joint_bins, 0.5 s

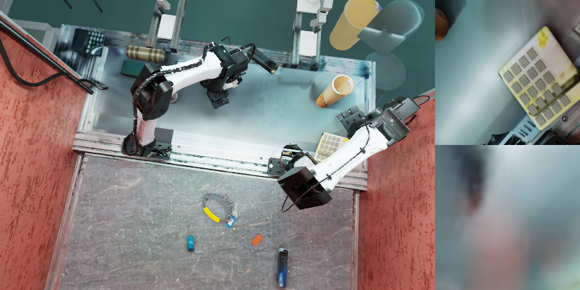R joints 134 114 92 -77 -4 7, -240 -65 82, 7 -18 -98, 81 58 -5, 93. L joints 135 56 63 -80 -4 8, -134 426 201, -25 15 -96, 78 62 -11, 92. Camera 123 11 949, -19 -3 -98, -14 99 0

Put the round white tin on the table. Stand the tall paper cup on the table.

155 155 171 132 133 115 254 176 156 152 145 136 122 254
